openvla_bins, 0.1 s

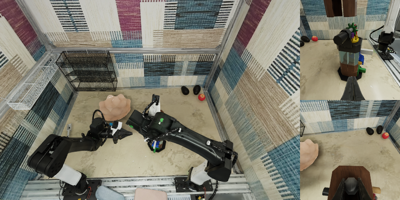R 30 66 687, 15 -31 94, 99 11 -12, 20. L -114 193 803, 100 3 6, 1 77 -63, 0. Camera 893, -1 -64 -77

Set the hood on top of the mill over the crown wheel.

126 133 130 127 127 129 22 128 128 128 128 128 128 0
